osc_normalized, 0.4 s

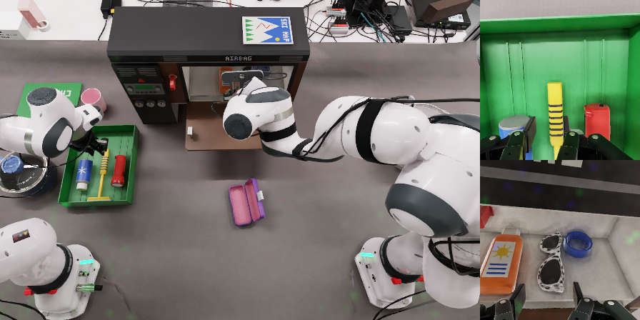R 552 -66 232, 77 -12 -62, -4 -99 15, 60. L 390 484 74, -1 2 -100, 0 -100 -2, 35. Camera -57 0 1049, 39 -4 -92, -3 -100 3

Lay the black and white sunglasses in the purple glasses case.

[0.099, -0.015, -0.080, 0.000, 0.000, 0.000, -0.36, 0.007, -0.003, -0.122, 0.002, 0.009, 0.003, 0.19]
